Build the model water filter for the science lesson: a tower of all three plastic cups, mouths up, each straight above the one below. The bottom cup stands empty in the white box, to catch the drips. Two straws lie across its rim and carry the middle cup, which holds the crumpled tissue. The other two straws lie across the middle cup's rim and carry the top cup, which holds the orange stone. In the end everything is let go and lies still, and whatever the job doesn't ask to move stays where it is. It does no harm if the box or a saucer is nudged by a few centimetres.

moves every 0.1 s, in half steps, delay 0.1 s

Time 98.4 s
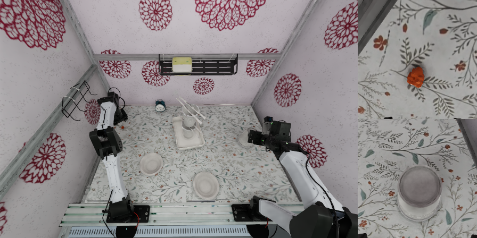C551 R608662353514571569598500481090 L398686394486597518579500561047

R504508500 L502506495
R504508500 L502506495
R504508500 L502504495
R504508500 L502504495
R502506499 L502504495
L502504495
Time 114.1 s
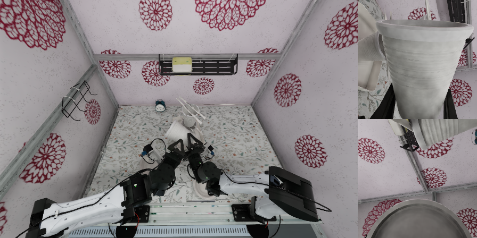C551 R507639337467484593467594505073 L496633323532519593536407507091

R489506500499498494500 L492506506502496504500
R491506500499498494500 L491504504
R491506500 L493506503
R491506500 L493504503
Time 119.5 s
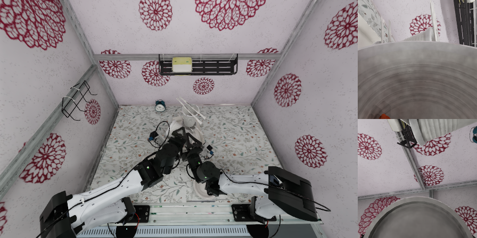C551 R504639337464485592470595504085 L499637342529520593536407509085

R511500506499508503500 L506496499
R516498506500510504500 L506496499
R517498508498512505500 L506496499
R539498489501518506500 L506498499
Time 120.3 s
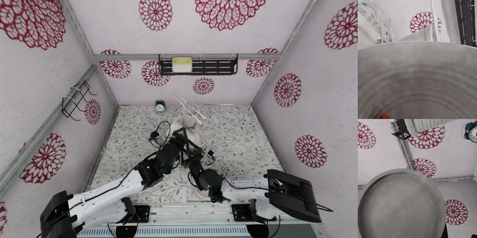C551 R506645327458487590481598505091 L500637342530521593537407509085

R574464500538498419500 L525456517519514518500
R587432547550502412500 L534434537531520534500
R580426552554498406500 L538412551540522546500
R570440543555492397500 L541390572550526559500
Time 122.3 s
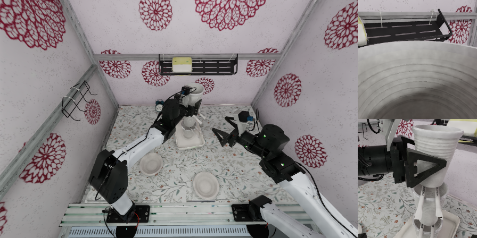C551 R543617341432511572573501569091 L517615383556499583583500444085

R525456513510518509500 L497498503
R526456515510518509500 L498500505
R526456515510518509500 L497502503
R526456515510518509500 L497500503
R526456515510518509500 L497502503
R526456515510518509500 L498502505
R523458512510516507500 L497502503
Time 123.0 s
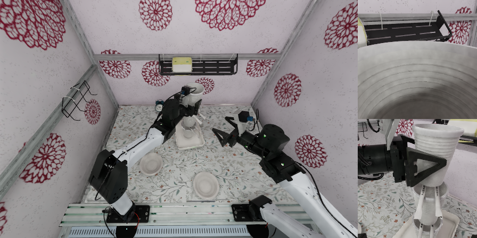C551 R543616341432511572573500568091 L517614383556498583583500444085

R520464511510514507500 L498502505
R514474507507510506500 L497502503
R511484504504508505500 L497502503
R508486503504506505500 L497502503
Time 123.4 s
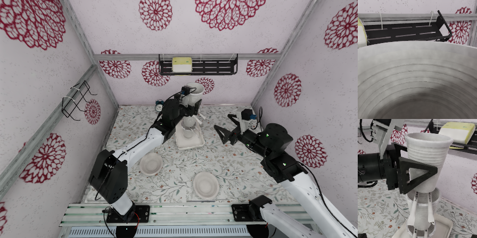C551 R544613342435508575576499565091 L517614383556498583583500444085

R508486503504506505500 L497502503
R507486501504504505500 L498502505
R507486501502504505500 L500502504
R507486501502504505500
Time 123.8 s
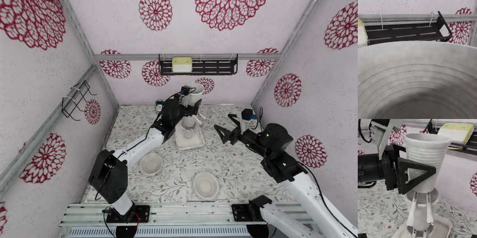C551 R545613342435508576576499565091 L517614383556497583583500444085

R507488501502504505500 L501504502
R507486501503504503500
R506486499503504503500 L501504502
R506486499503504503500 L501504502
R504488500503504503500 L501504502
R506488499503504503500 L501504502
R507488501503504503500 L501504502
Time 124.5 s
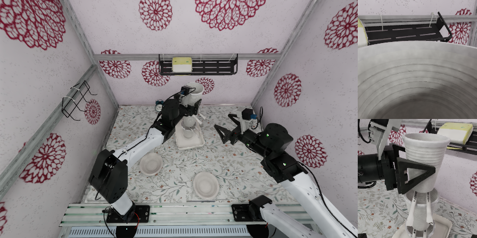C551 R545613342435508576576499565091 L517614383556497583583500444085

R506486499503504503500
R504486500503504503500
R504486500503504503500
R506488499503504503500
R506488499503504503500 L495504502502500495500
R504488500 L489510505506502489500
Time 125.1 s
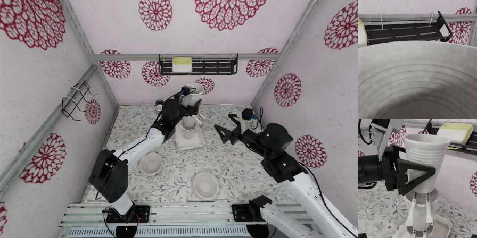C551 R545613342436508576576499565091 L517615383556497583583500444085

R504488500 L487518506507500490500
R504488500 L489520505506500493500
R504488500 L496506502505500498500
R504488500 L499494498
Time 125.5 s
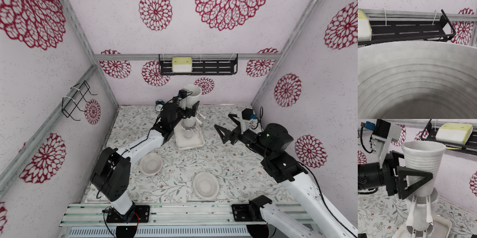C551 R545613342436508576576499565091 L515619385555494583583499445085

R504488500 L501494497
R504488500 L500496500
R503492501 L502496499
R500494500 L502496499
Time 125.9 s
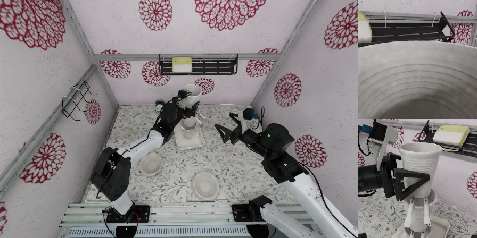C551 R546612343437507577577499563091 L515619384555493583583499444085

L500498500
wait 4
L500504500503500501500
L500510500505500502500
L500510500
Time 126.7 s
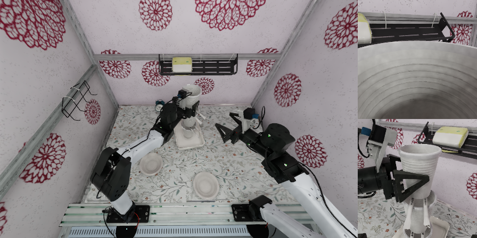C551 R546611343437506577578499563091 L515619384556492583583499444085

L500506500
L500504500501500502514
L500506500499500503507
L500506500499500503505
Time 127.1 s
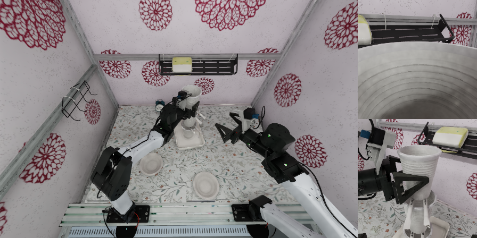C551 R546611343437506577578499563091 L515619384556491583583500444086

L500506500
L500506500
L500506500
L490498483
L478492466501500502500
L457490434499500503500
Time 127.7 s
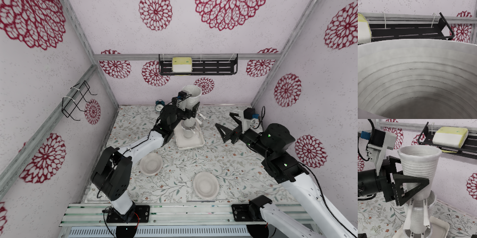C551 R546611343437506577578499563091 L515621384556492583583500444091

L439472407500500500500
L433452399
L437448403505500496500
L451460423
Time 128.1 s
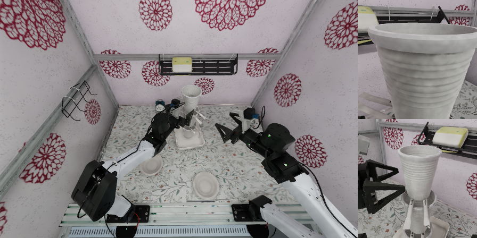C551 R546611343437506577578499563091 L506620371556494583583501444091

L462476438499500498500
L473488459
L481494471497500497500
L488496483
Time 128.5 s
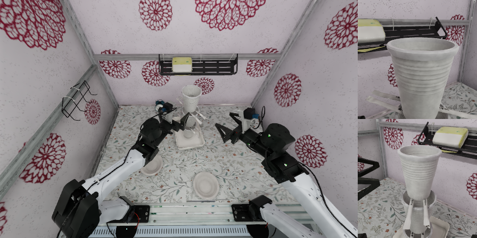C551 R546611343437506577578499563091 L500616363556491583583501444091

L492496488
L495492489
L495490489
L494490492
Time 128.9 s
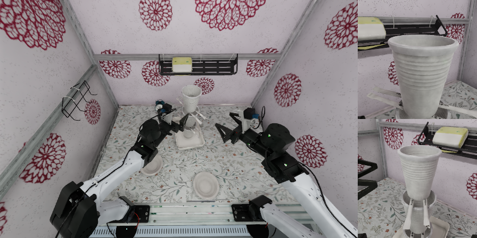C551 R546611343437506577578499563091 L500617362556492583583500444091

L497492493
L497494493
L497494493
L497494493
L497492493
L497492493
L497492493
L497492493
L497492493
L498492495
L498496496
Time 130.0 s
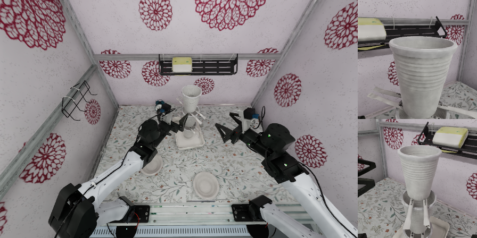C551 R546611343437506577578499563091 L499616361556492583583500444091

hold
hold
hold
hold
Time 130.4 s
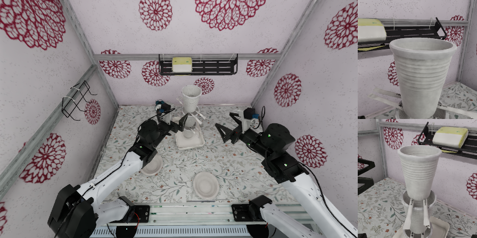C551 R546611343437506577578499563091 L499615360556491583583499444091

hold
hold
hold
hold
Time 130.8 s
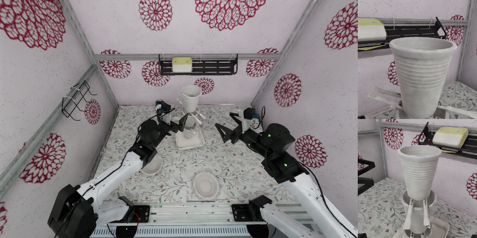C551 R546611343437506577578499563091 L499616360556492583583499444091

hold
hold
hold
hold
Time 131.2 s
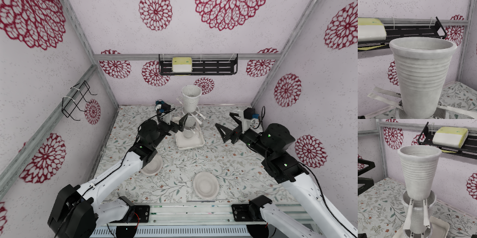C551 R546611343437506577578499563091 L499616360556492583583499444091

done
